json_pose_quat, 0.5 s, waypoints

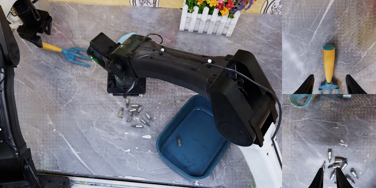R 290 79 81, 30 7 -95, 9 -100 -4, 21. L 492 403 59, 11 -3 -99, 97 -23 11, 55. Camera -118 -4 726, 52 5 -85, 9 -100 -1
{"right": {"position": [0.290, 0.079, 0.081], "rotation": [0.028, -0.987, -0.040, -0.153], "gripper": 0.021}, "left": {"position": [0.492, 0.403, 0.059], "rotation": [0.046, 0.784, 0.619, 0.032], "gripper": 0.055}}

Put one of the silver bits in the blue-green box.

{"right": {"position": [0.295, 0.083, 0.035], "rotation": [0.003, -0.990, -0.049, -0.130], "gripper": 0.023}, "left": {"gripper": 0.056}}
